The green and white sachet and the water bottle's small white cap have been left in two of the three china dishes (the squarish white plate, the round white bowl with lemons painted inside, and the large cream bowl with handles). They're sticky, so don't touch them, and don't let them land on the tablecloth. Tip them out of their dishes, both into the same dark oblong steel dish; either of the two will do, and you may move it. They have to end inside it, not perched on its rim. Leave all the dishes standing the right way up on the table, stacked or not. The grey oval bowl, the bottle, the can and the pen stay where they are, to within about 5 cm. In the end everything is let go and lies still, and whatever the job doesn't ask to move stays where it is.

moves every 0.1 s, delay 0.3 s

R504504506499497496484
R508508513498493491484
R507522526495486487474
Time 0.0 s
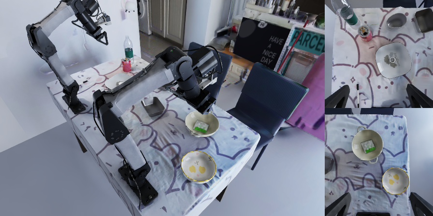C542 R533625391536589529563500422092 L417624536533590528566499425092

R506529534493480483482
R504537541491475481474
R506540545491473479483
R507545549490472479482
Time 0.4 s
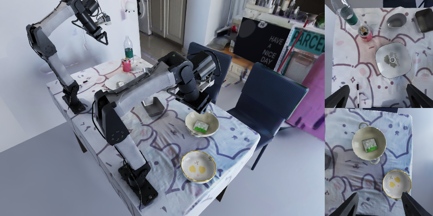C542 R532635397534590528573494431059 L417624536533590528566499425092

R508548551490472480490
R509549552490472480495
R508553552490472481500
R506550548491473483500
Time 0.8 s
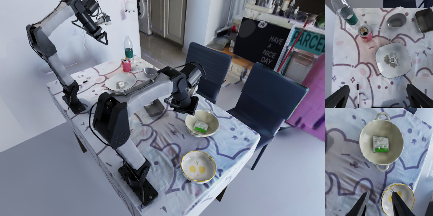C542 R528654410535590528589478459033 L417624536533590528566499425092

R504545546492474484500
R505533536495481487500
R504524527496486490500
R505508514499493493500
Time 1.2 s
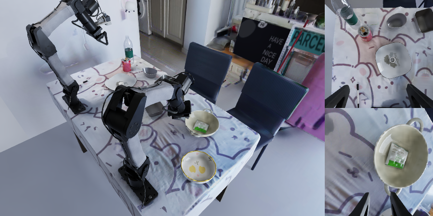C542 R527672422535590526594467487033 L417624536533590528566499425092

R505499507500497495500
R504496502500499497500
R503497501
R503497501
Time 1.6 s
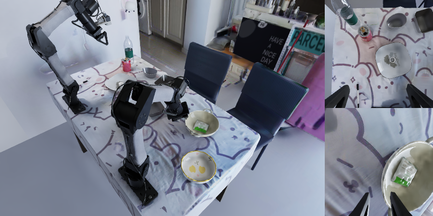C542 R527680429536589527592461502033 L417624536533590528566499425092

R502497501
R503497501
R503497501
R502497501
R502497501
R501497501
R501498502
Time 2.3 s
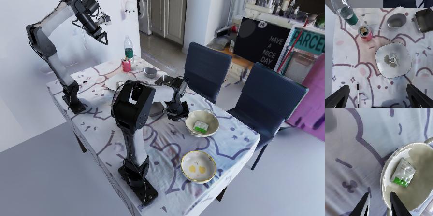C542 R527680428537589527592461503033 L417624536533590528566499425092

R500498502
R500498502
R500498502
R501498502
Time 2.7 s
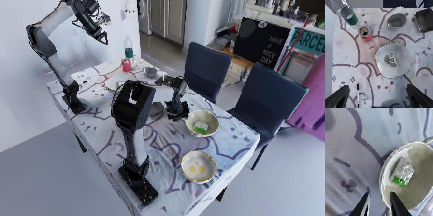C542 R527680428538589526592460503033 L417624536533590528566499425092

R501498501
R506504507502500498500
R512510511504500497500
R515522510503499498500
R516533504
R511536497499500501500
R508533493498500503500
R502519493498500503500
